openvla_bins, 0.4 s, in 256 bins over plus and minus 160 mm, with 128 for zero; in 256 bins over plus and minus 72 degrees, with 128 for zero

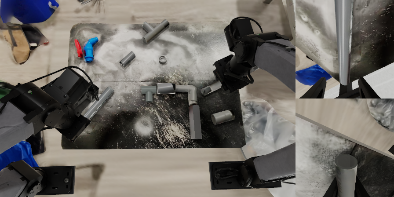R 244 -52 738, -2 26 97, 44 87 -22, 25. L -211 71 651, -2 25 97, 80 59 -14, 54. Camera 712, 2 -26 -97

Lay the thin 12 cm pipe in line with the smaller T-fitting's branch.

128 123 120 130 127 128 0 125 135 153 127 127 127 150
